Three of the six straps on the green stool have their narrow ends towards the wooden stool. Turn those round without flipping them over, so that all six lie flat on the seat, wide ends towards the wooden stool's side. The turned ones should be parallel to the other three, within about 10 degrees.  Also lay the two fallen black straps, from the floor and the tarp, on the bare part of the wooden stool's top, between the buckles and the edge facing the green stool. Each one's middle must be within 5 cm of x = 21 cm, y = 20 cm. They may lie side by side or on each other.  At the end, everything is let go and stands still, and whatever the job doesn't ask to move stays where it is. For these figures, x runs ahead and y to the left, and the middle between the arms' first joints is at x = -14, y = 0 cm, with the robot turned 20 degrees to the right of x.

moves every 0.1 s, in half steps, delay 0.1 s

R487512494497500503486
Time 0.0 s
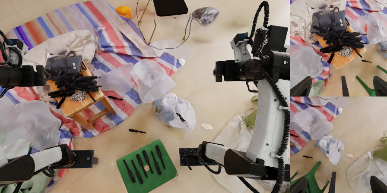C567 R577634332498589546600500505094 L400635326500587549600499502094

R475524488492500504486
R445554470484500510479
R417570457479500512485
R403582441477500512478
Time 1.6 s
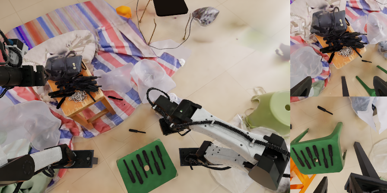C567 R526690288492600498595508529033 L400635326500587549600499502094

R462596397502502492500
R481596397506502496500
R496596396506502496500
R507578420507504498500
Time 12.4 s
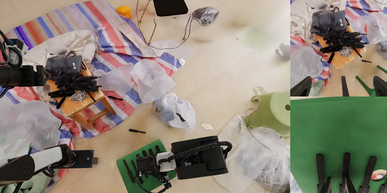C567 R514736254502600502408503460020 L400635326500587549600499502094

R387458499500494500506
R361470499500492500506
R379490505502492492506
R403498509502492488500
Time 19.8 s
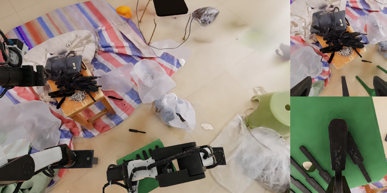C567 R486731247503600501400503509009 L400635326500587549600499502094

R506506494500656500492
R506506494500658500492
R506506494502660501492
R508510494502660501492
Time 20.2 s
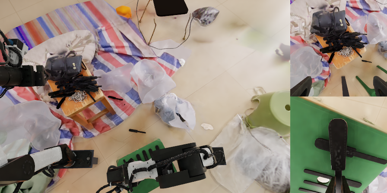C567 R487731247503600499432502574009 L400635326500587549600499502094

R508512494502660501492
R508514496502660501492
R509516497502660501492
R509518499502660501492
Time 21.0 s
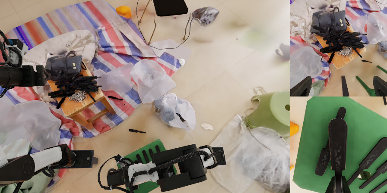C567 R489731244499600497569503573009 L400635326500587549600499502094

R515526505503582497492
R515530507505550497492
R515536507505528497492
R516540509505514497492
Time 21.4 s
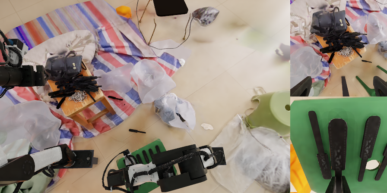C567 R489731242498600496591504541009 L400635326500587549600499502094

R520544511506508496492
R522542511506506496492
R520540511506504496492
R520536511506502496514
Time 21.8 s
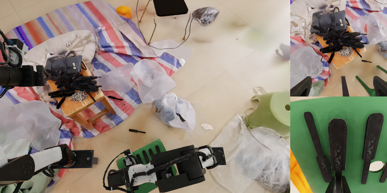C567 R489733242497600496593504537009 L400635326500587549600499502094

R520534511506502496512
R522530511506502494509
R522530511506500494500
R524530512506500494500
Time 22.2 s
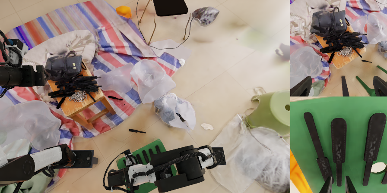C567 R488733242496600496593505537020 L400635326500587549600499502094

R522530511506500494500
R520520511506500496500
R510504507
R500488506
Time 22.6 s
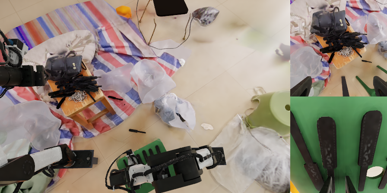C567 R491736242500600497593501537020 L400635326500587549600499502094

R496478505
R475464517504494501500
R455450528504488501500
R426452539503480503508
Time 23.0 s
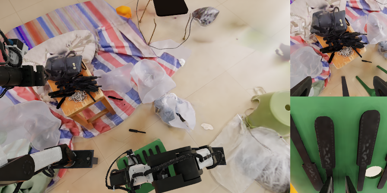C567 R491736243501600497593500538020 L400635326500587549600499502094

R410462551503474503508
R436486549504476499505
R473508538505478491500
R505510525506484489500
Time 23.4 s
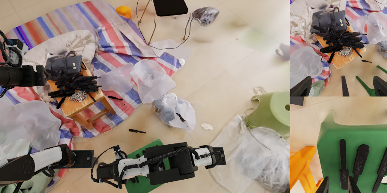C567 R477731247495600496590506544028 L400635326500587549600499502094

R505502516504488493500
R497492516505492497500
R495492515504494499500
R495492515504496499500
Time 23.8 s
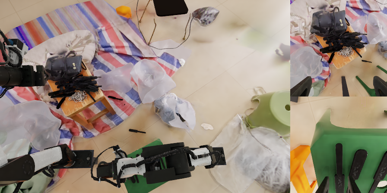C567 R478733248499600497588503548028 L400635326500587549600499502094

R495492515
R493492515
R494492513
R496496507
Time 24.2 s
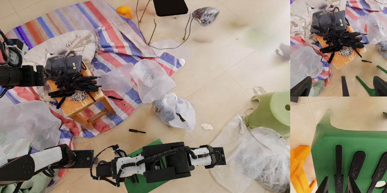C567 R478732249499600497587502549028 L400635326500587549600499502094

hold
hold
hold
hold
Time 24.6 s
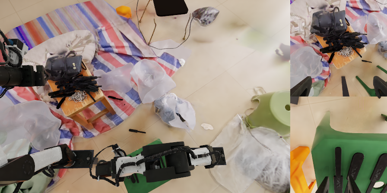C567 R477732250499600498587501550028 L400635326500587549600499502094

hold
R497502503
R496506507
R494510511
R494512513
R495516509
R497518503
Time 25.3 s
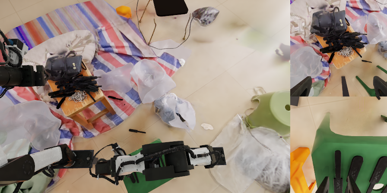C567 R477732251500600499587501549028 L400635326500587549600499502094

R496518501
R494520500
R492522499
R490522499
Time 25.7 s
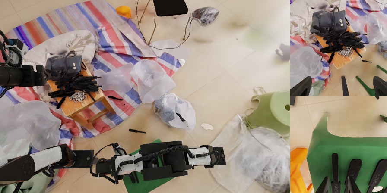C567 R478735252502600499587499549028 L400635326500587549600499502094

R490522499
R490520499
R490518499
R492516499
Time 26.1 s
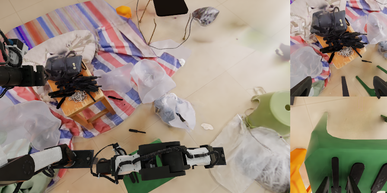C567 R477736252501600499587500549028 L400635326500587549600499502094

R494512500
R494508500
R494508500499500504472
R494508500499500504472
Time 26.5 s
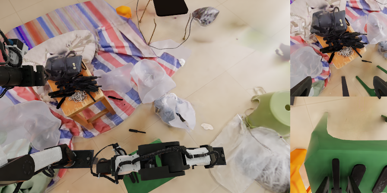C567 R477737252501600499587500549019 L400635326500587549600499502094

R494508500499500504491
R498510499
R498510499
R498510499
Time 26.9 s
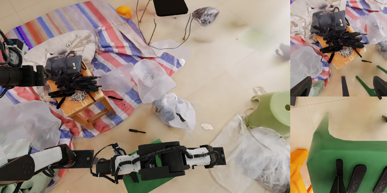C567 R477736252500600499587500550000 L400635326500587549600499502094

R500500500
R502490501
R502472501
R502456501
R498456499
R498456499
R500458500
R498458499
R498458499
R498462499
R496474499
